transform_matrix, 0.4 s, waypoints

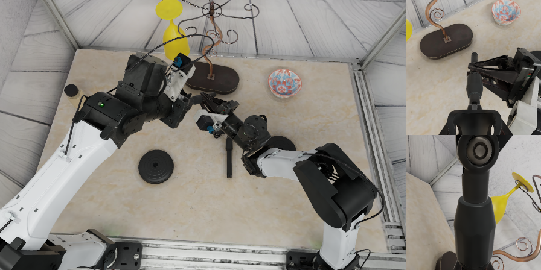R 422 54 197, 67 74 12, 43 -51 75, 16. L 356 104 280, 57 -42 -71, -57 -82 3, 36. Camera 15 41 829, 42 1 -91, 5 -100 1
right matrix: -0.613 0.425 0.666 0.422 0.449 -0.506 0.736 0.054 0.650 0.751 0.119 0.197; gripper: 0.016
left matrix: 0.600 -0.566 0.565 0.356 -0.387 -0.824 -0.415 0.104 0.701 0.030 -0.713 0.280; gripper: 0.036

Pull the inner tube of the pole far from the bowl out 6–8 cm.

right matrix: -0.595 0.444 0.669 0.424 0.456 -0.499 0.737 0.056 0.661 0.744 0.094 0.184; gripper: 0.000
left matrix: 0.615 -0.576 0.539 0.352 -0.413 -0.817 -0.403 0.108 0.672 0.026 -0.740 0.272; gripper: 0.035
